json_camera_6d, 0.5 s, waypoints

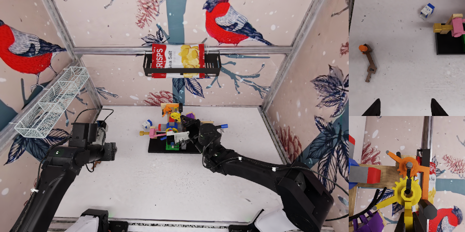R 36 10 724, -46 -61 64, -9 -69 -72, 8. L -276 140 688, 4 12 99, 100 1 -4, 60. Camera 802, -2 -70 -72
{"right": {"position": [0.036, 0.010, 0.724], "rotation": [-0.882, 0.388, -0.266, -0.085, -0.688, -0.721], "gripper": 0.008}, "left": {"position": [-0.276, 0.140, 0.688], "rotation": [0.011, -0.993, 0.117, 0.999, 0.006, -0.039], "gripper": 0.060}}

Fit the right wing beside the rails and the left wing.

{"right": {"position": [0.036, 0.004, 0.729], "rotation": [-0.880, 0.394, -0.266, -0.093, -0.691, -0.717], "gripper": 0.000}, "left": {"position": [-0.276, 0.140, 0.688], "rotation": [0.007, -0.992, 0.123, 1.000, 0.004, -0.028], "gripper": 0.060}}
